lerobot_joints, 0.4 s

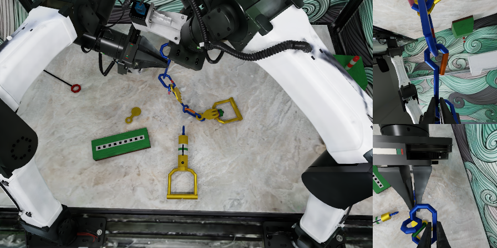R joints 42 112 130 -71 1 -36, 360 15 311, 46 39 -80, 88 -30 36, 6. L joints -15 114 106 -69 68 -91, 353 52 263, -16 -92 -35, 94 -25 23, 6. Camera -2 -18 698, 42 3 -91, 2 -100 -2
{"right_j1.pos": 42.2, "right_j2.pos": 111.6, "right_j3.pos": 129.5, "right_j4.pos": -70.8, "right_j5.pos": 1.1, "right_j6.pos": -36.1, "right_grip.pos": 6, "left_j1.pos": -14.7, "left_j2.pos": 113.7, "left_j3.pos": 106.0, "left_j4.pos": -68.5, "left_j5.pos": 68.3, "left_j6.pos": -91.2, "left_grip.pos": 6}

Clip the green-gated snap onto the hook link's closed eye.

{"right_j1.pos": 42.1, "right_j2.pos": 112.2, "right_j3.pos": 129.3, "right_j4.pos": -71.8, "right_j5.pos": 0.1, "right_j6.pos": -36.2, "right_grip.pos": 0, "left_j1.pos": -14.4, "left_j2.pos": 115.4, "left_j3.pos": 108.3, "left_j4.pos": -69.5, "left_j5.pos": 67.6, "left_j6.pos": -89.9, "left_grip.pos": 0}
